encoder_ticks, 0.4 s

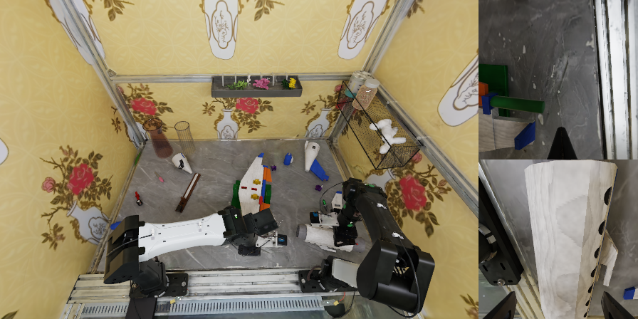R joints -18 71 49 -78 1 -94, 136 -352 105, -16 3 -99, 95 -25 -17, 80. L joints -74 94 74 -52 -1 26, 104 -42 138, 11 -29 -95, -98 14 -16, 0. Camera -109 17 849, 64 -1 -77, -2 -100 0
1844,2860,2606,1163,2065,984,80,1209,3120,2887,1452,2038,2340,0

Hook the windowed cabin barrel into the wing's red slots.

1843,2862,2533,1262,2061,976,79,1209,3120,2887,1452,2038,2340,0
